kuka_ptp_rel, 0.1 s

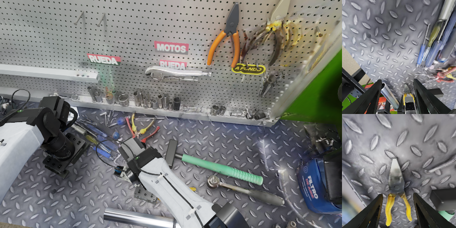R joints 47 121 89 -56 0 -34, 276 62 35, 2 2 -100, 99 -16 1, 62. L joints 12 98 78 -71 0 -59, 297 296 122, -2 0 -100, 95 -32 -2, 65. Camera 131 -21 724, 54 7 -84, 13 -99 0

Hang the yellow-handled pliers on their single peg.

R: PTP_REL {A1 0.00, A2 0.01, A3 -0.34, A4 0.35, A5 0.00, A6 0.00}
R: GRIP(62.4)
L: GRIP(65.6)
